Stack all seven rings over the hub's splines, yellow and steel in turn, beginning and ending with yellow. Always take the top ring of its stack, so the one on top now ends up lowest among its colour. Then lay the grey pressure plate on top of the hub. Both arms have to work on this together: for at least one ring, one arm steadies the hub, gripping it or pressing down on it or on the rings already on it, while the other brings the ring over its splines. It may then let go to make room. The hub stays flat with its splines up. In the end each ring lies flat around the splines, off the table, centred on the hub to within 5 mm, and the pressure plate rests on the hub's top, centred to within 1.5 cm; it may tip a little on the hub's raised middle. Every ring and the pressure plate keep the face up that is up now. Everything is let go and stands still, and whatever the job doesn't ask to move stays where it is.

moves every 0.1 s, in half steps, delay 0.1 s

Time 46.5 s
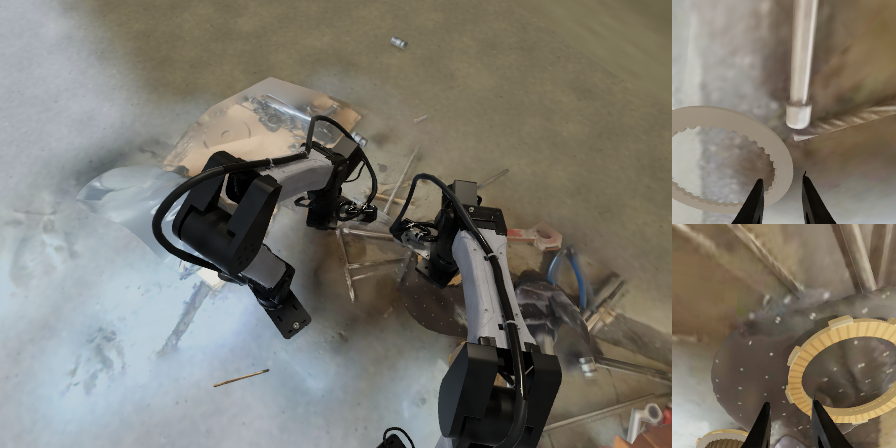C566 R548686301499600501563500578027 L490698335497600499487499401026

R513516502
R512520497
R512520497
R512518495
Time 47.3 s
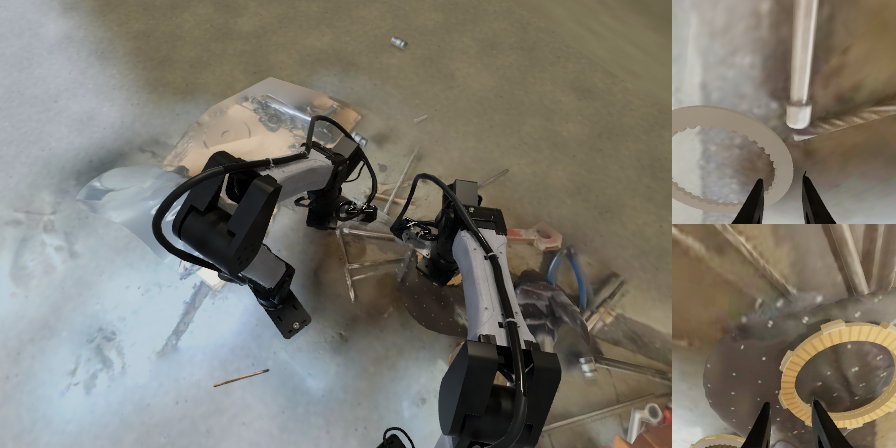C566 R549688301499600501563500578027 L490698335497600499487499401026

R504510495
hold
hold
hold
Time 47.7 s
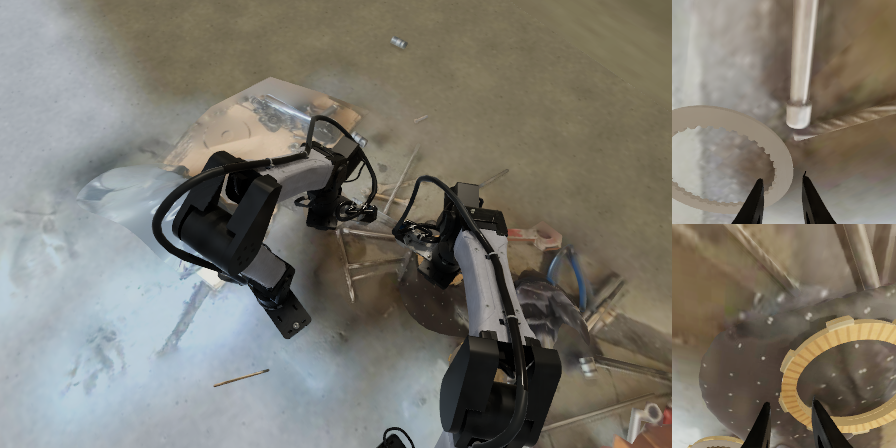C566 R550689301499600500563500578027 L490698335497600499487499401026

R495504502499514497500 L500506500
R490508506500524496500 L498510499
R490508506498528495500 L498512499
R492512503498522495500 L498512499
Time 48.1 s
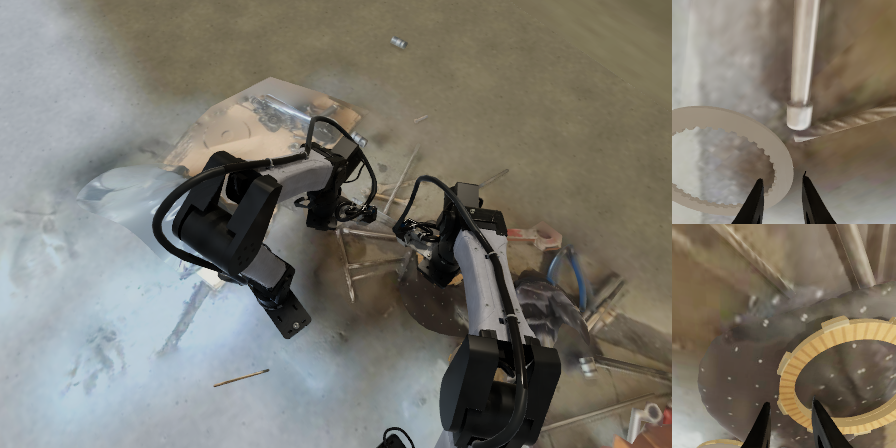C566 R550690302499600500568500573027 L490699335497600500487499401026

R492514503499512497500 L500512500
R489508504499506497500 L498510499
R491508500 L499510497
R491508500 L499510497
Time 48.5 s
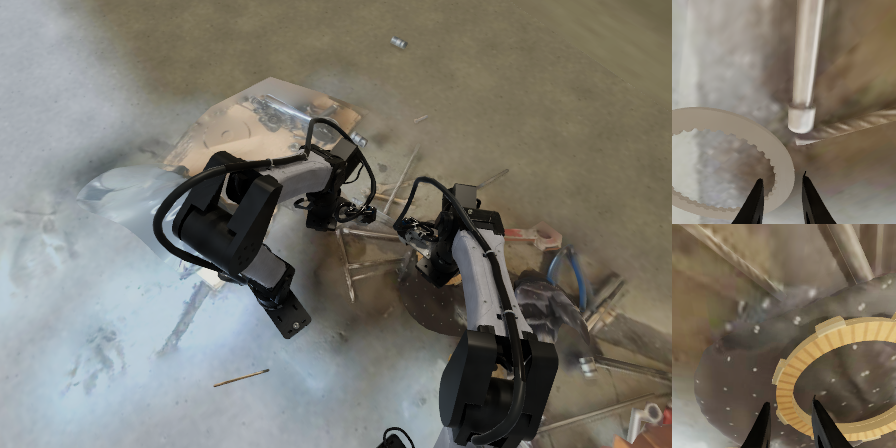C566 R550692302500600499571500570027 L490700335498600500488500401026

R490506502 L499510497
R490506502 L499508497
R490504502 L501508498
R490502502 L501508498
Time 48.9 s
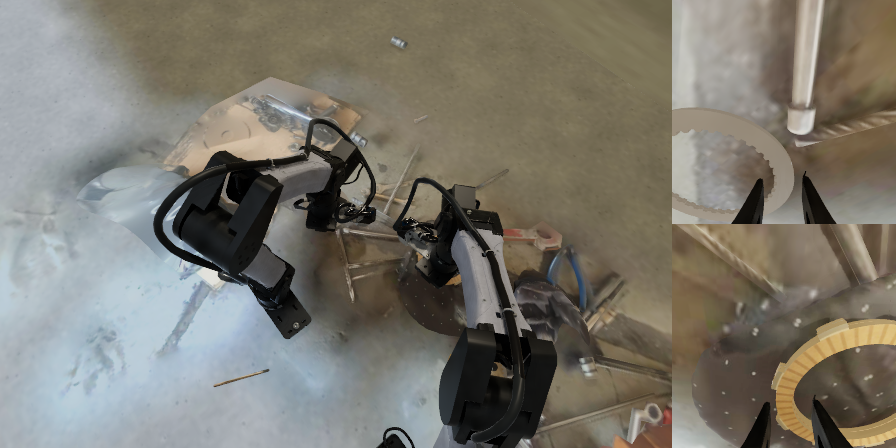C566 R550693302500600499572500570027 L490700335498600500488500401026

R491502500 L501506498
R490500502 L499504497
R491500500
R496500500
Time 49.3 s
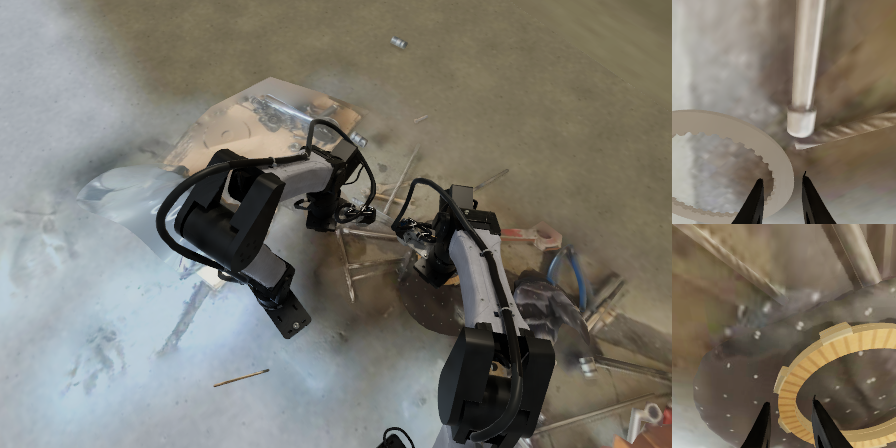C566 R549693302501600499572500570027 L490700335497600500488499401026

hold
hold
hold
R500500500500500500479 L502500501500500500481
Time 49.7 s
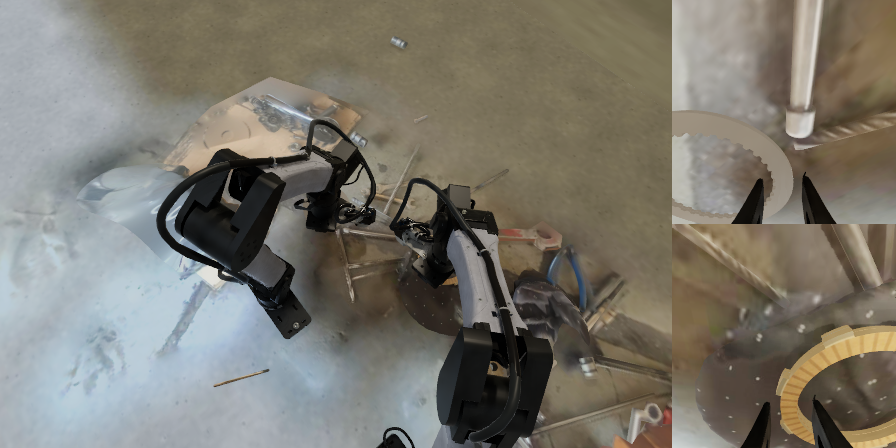C566 R549693302501600499572500569027 L490701335497600500487499401026

R500500500500500500479 L500500500500500500481
R500500500500500500492 L500500500500500500492
R500500500500500500495 L500500500500500500494
R500500500500500500495 L502500501500500500495
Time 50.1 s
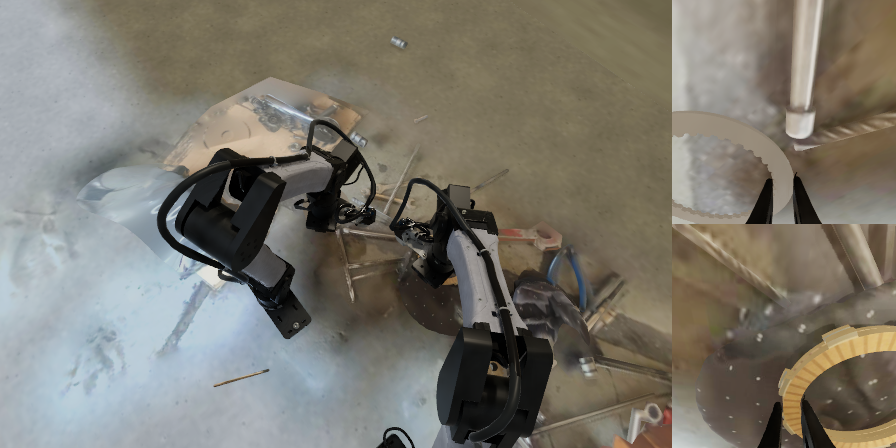C566 R549693302501600499572500569012 L490701335497600499487499401013

R500500500500500500495 L502500501500500500495
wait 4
R499484497 L500486500
R497468496 L500474500
R492448485502506501490 L503454504
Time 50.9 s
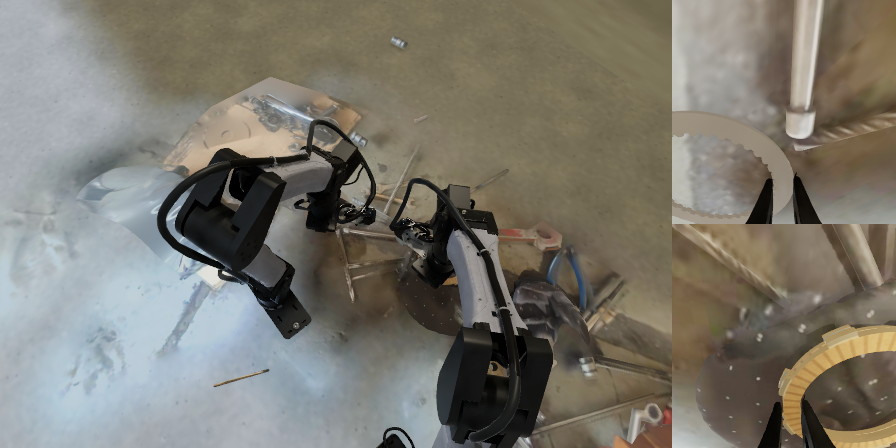C566 R549693302501600499572500569012 L490700334496600498487498401013

R485428477504510500490 L505436507
R477416464507516499490 L515424519510500494490
R472412457512520499490 L523420522513502491490
R468428442511524501490 L527434513513504491490
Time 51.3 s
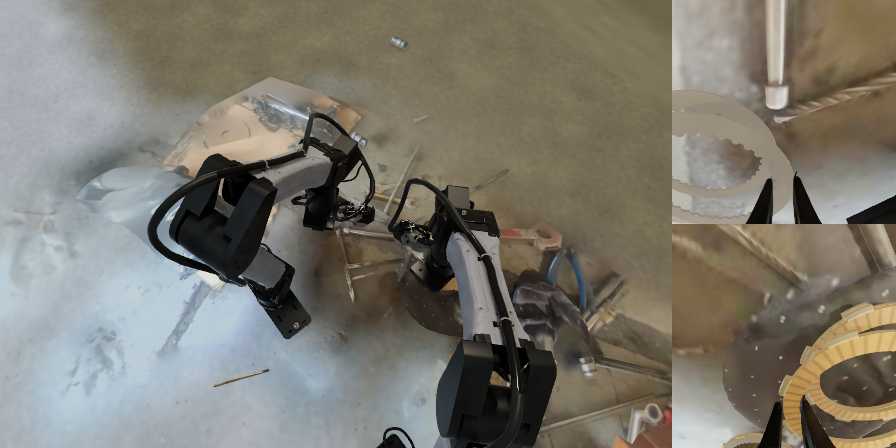C566 R545685294501600497577501564012 L489692333494600496487495401013

R466448432508528502490 L531446504512506493490
R466466428505530503490 L539460492510510494490
R465472430505530503490 L545466486508510493490
R472474430507530504490 L551470478508510493490
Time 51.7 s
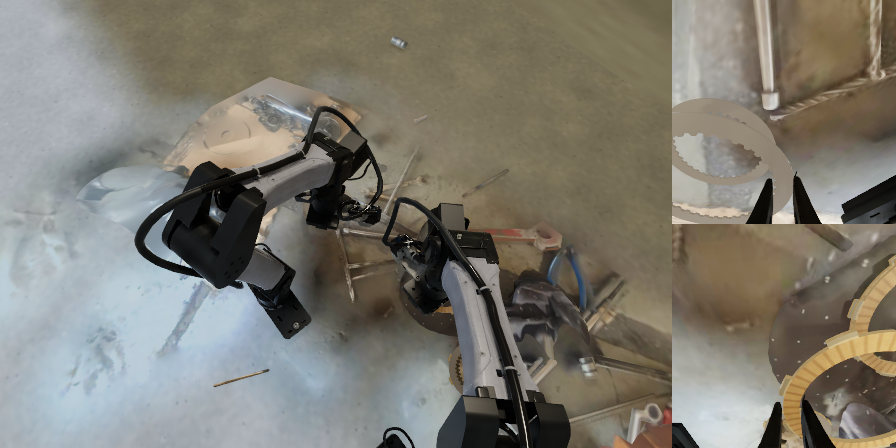C566 R540682281501600495585502553012 L493689329494600497478496402013

R480476432509532504490 L554472471509512491490
R499476433509532504490 L557472465509512491490
R516478436509530504490 L555474460507512490490
R535480442509530504490 L552476457506510492490
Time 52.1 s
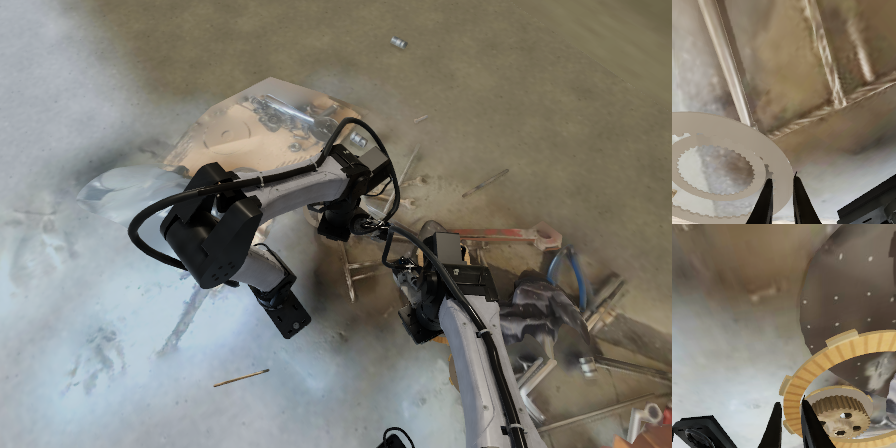C566 R539681270501600495590501543012 L500688323495600498468497405013

R551482447509532504490 L549476455504510491490
R556484449509530504490 L546476451504510491490
R554484449508528506490 L543476448503510490490
R551482451508524506490 L541476449503510488490
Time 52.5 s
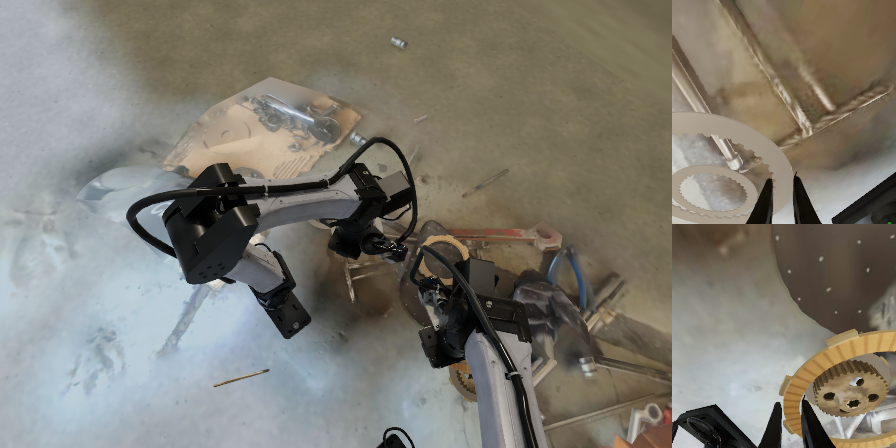C566 R550680259500600496597502523012 L506688313494600500456497410013

R547482454508520506490 L535476450503508490490
R535490464507512504490 L531476459503504490490
R526500470507508504490 L527478467501502489490
R513514482505502504490 L522478482501498489490
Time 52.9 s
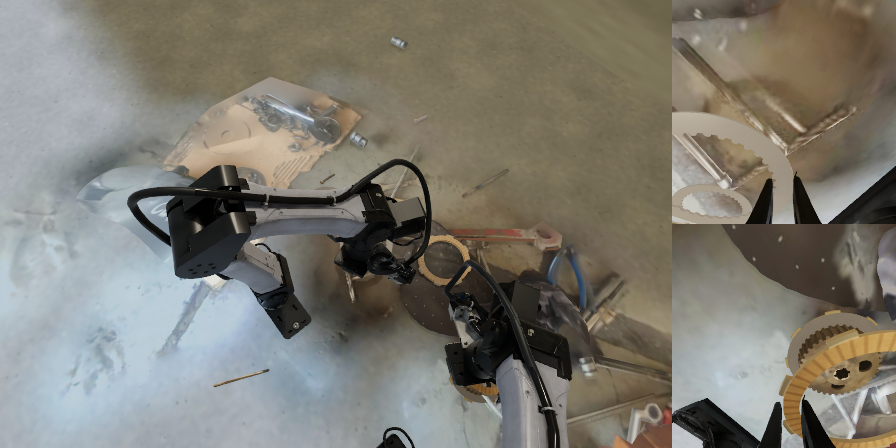C566 R556681252498600496599502513012 L509688306495600501451498413013

R506520492507500504490 L518478491501496489490
R502520501507498504490 L515478496500496491490
R498514499505498503490 L515478496500498491490
R500510500505498503490 L515478496500498491490
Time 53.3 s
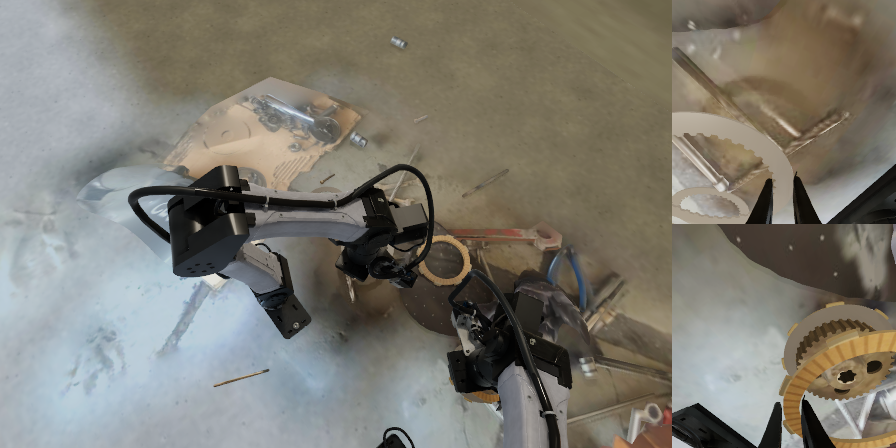C566 R557685252498600497599502513012 L509688306495600501452498413013

R500510500 L515478496501498489490
R499512502 L515480496500498491490
R499512502 L512486499501498494490
R500510500 L505494498
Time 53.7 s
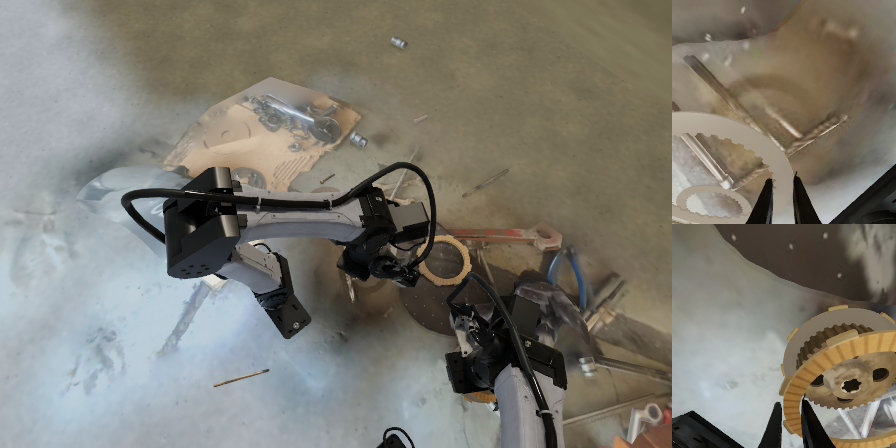C566 R557687252499600497599502513012 L511686305499600501452500412013

R500506500
R499504502
R499502502
R499502502
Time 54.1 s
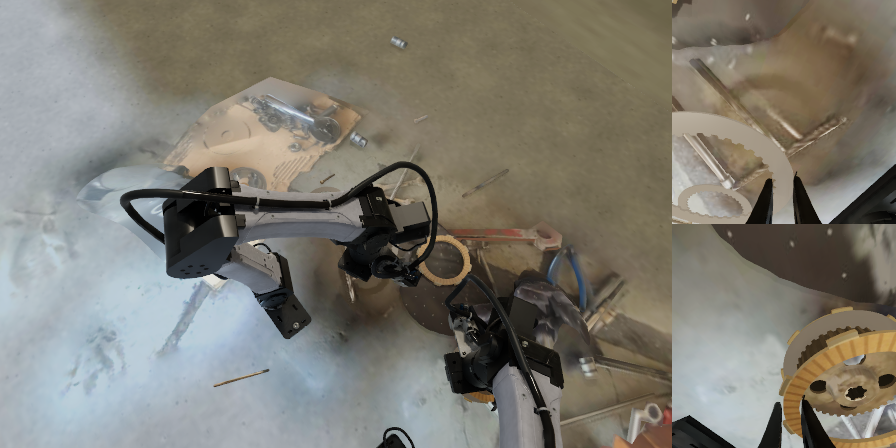C566 R556689251499600497599502513012 L511686305499600501453501412013

hold
hold
hold
hold
hold
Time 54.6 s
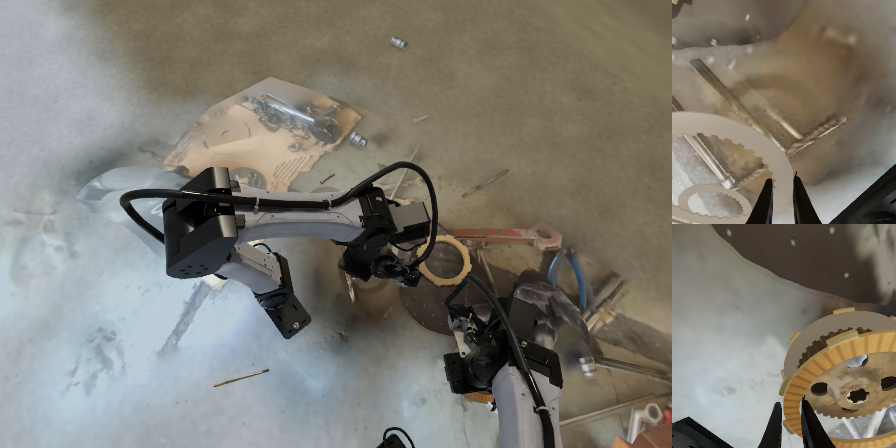C566 R556689251498600498599502513012 L511686305499600501453501412013

hold
hold
hold
hold
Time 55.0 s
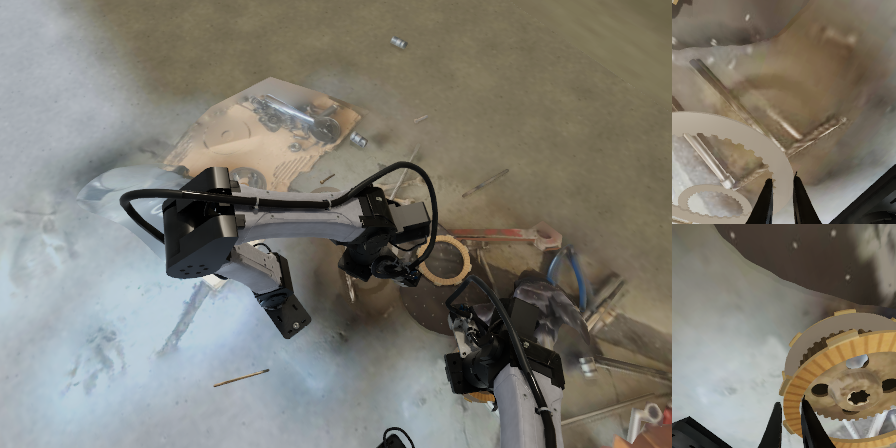C566 R556689252497600498599504514012 L511686305499600501453501412013

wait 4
R504502497
R504508495
R503514495
R499516497
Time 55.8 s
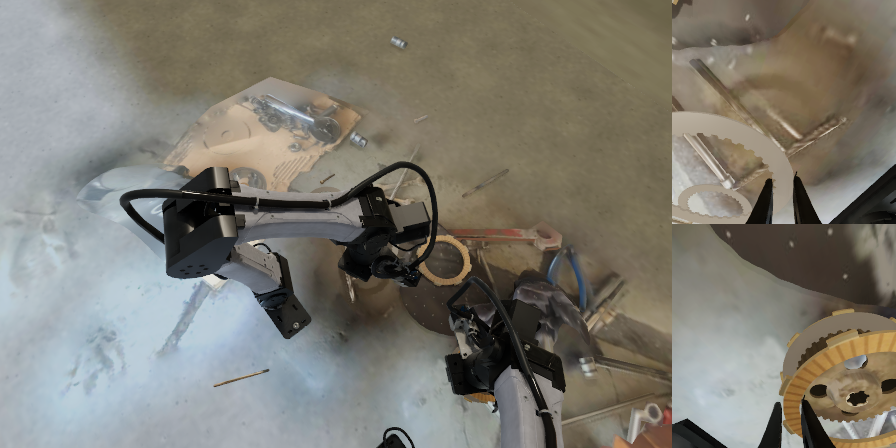C566 R557690251497600499599503513012 L511686305499600501453501412013

R499510497
R499510497
R500510500
R500512500
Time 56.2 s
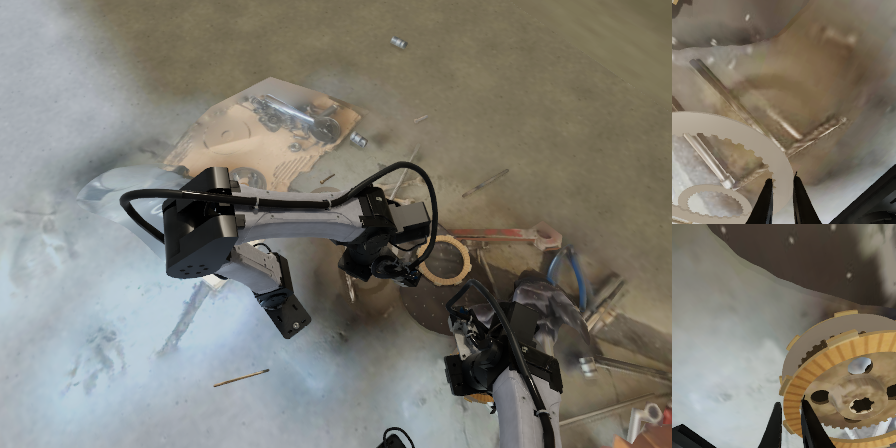C566 R557692251498600500599502514012 L511686305499600501453501412013

R499510497
R497510496
R497508496
R499506497
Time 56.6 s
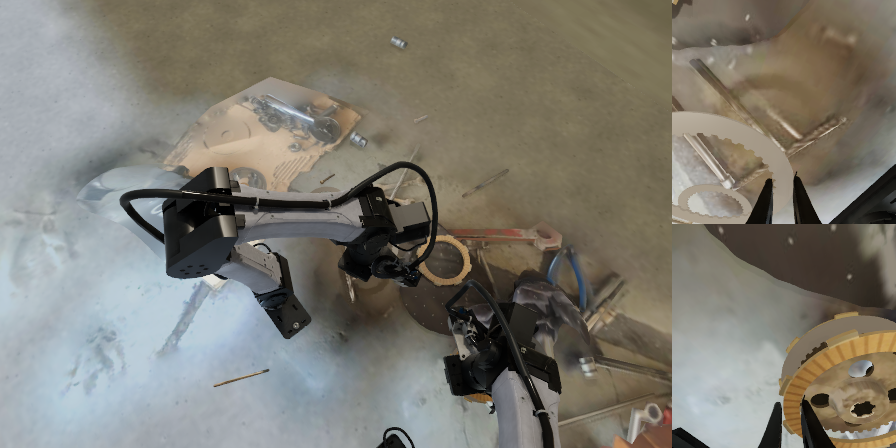C566 R557692251498600500599502514012 L511686305499600501453501412013

R499506497
R499506497
R499506497
R499506497
hold
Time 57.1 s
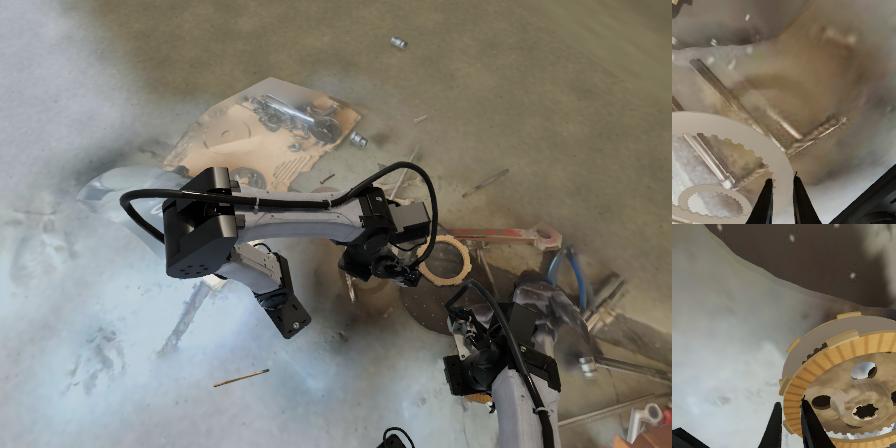C566 R557693251497600499599503514012 L511686305499600501453501412013

hold
hold
hold
R500500500500500500514
R500500500500500500514
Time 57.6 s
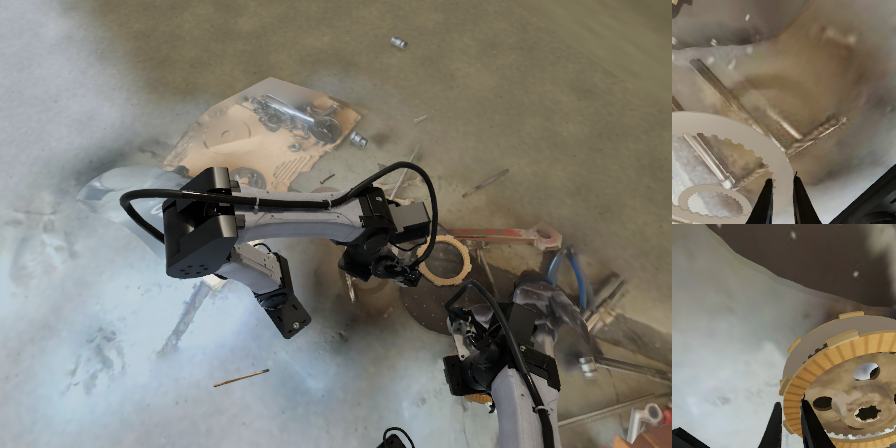C566 R557693251497600499599503514019 L511686305499600501453501412013

R500500500500500500511
hold
hold
hold
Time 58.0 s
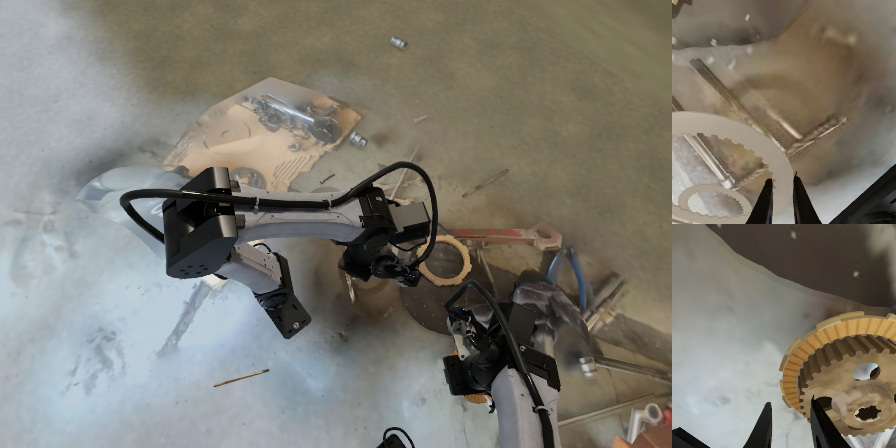C566 R557693251497600499599503514025 L511686305499600501452501412013

R502488501 L508498488500506500490
R502476501 L515498474500510500490
R514462503 L526496455500514500490
R527450509504498497500 L536496444499514502490
R543446517509496495500 L540500437498514504490
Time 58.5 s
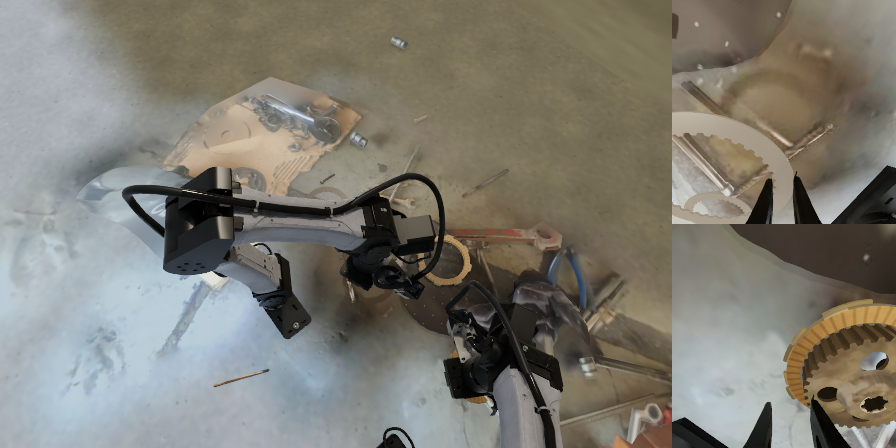C566 R558690249495600496599505513025 L515685297500600501442501419013

R550452516509492495500 L541502435498514504490
R559460511507490495500 L540504433498514504490
R564468509504486495500 L542504432499514502490
R568476507504484497500 L543504430499514502490
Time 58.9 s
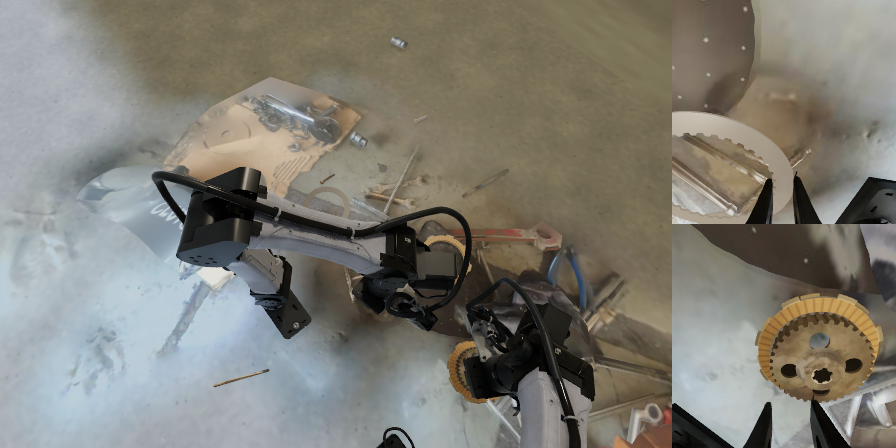C566 R566686250496600499599504515025 L520684287498600501433500426013

R571480506502484496500 L545504431499514502490
R572480504503484495500 L548504430499516502490
R572482504503484495500 L547506432499516502490
R572482502503482495500 L545506431499516502490
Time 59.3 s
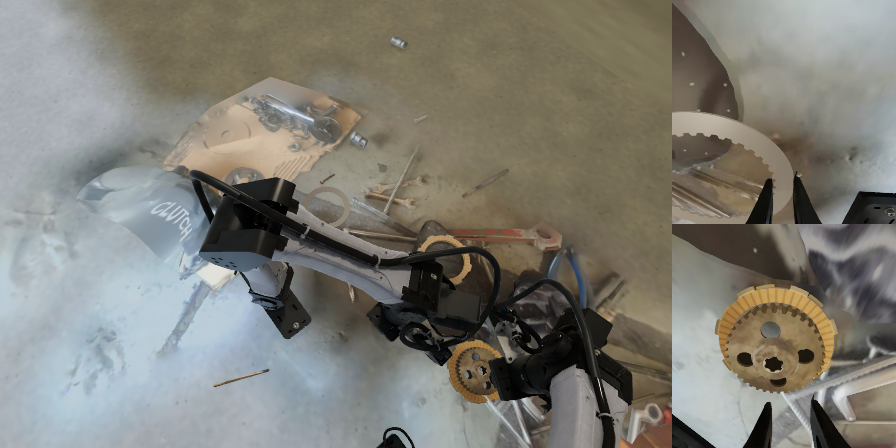C566 R578685249496600500598504520025 L528684273499600502423500436013

R574484503500482496500 L543508430498518504490
R575484501500484496500 L547508432498518504490
R575486501500484496500 L548510434498518504490
R574486498501484494500 L552510439498520504490
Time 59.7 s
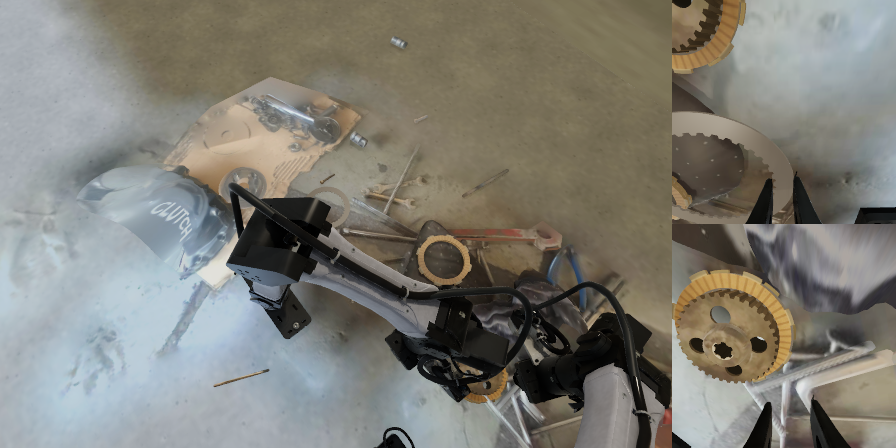C566 R588685249496600500597504525025 L535684263500600502418501443013

R574486498501484494500 L557510443497522505490
R574486498501484494500 L564510451497524505490
R574486498498484495500 L568512456497526505490
R568486498498486495500 L568514462497526505490
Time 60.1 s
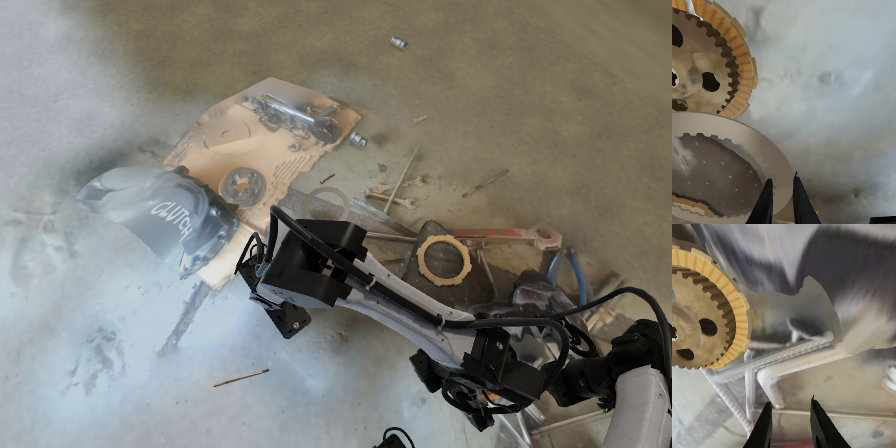C566 R598685249497600501595503531025 L546683255499600502412500452013

R559486498498488495500 L561516465496526505490
R546486498498490495500 L546516474496522505490
R537486498498492495500 L537518478497518505490
R531488500497494496500 L532520485497516505490
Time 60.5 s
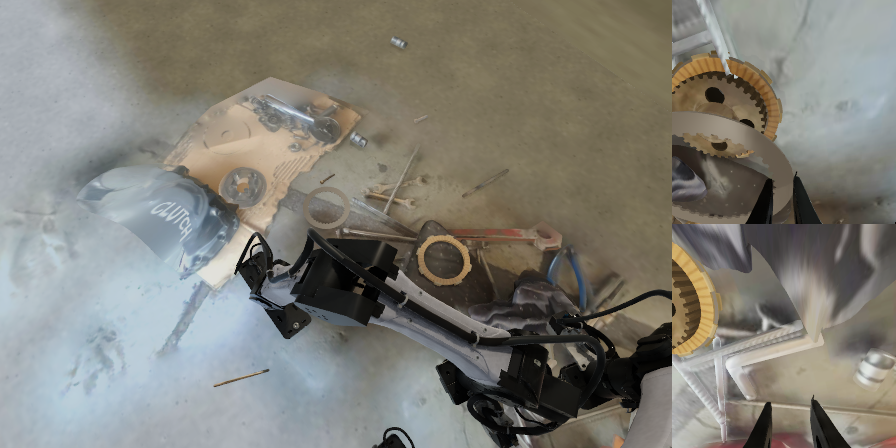C566 R606685248497600501593502536025 L555683251499600502407500462013

R530488499 L529522485497512505490
R525488499 L518522491497510505490
R518488500 L512526495497506505490
R513486500 L506530496497504505490
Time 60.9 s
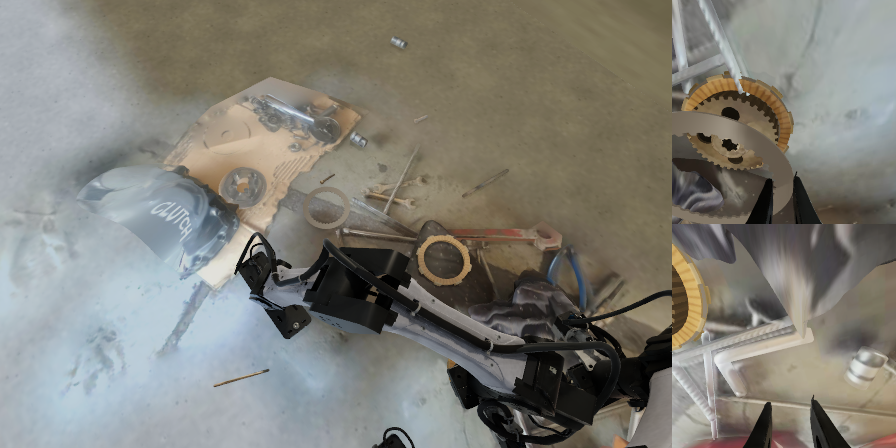C566 R608685248497600500593502537025 L558684250499600502406500466013

R513488500 L506536496497504505490
R513488500 L505536498497502505490
R513488500 L504538497497502505490
R509490500 L500538500498502508490
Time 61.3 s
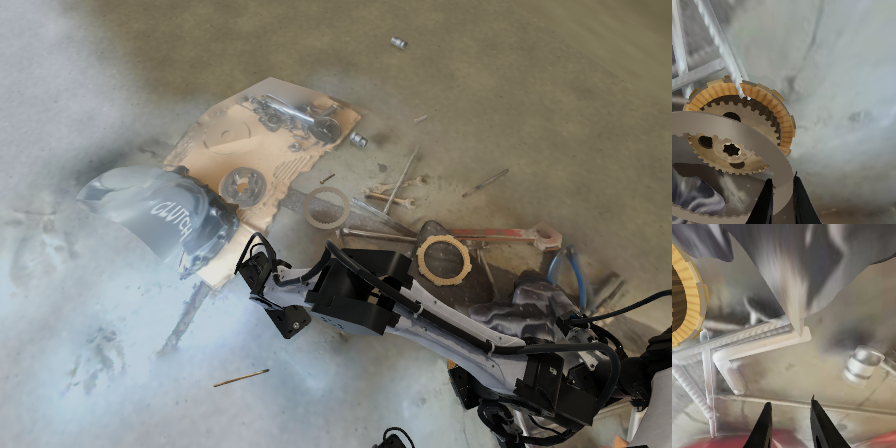C566 R609684249498600500593502537025 L559685249500600501406501467013

R505494498 L497538501498502508490
L495538502500500509490
L495536502498500508490
L494536504499500511490
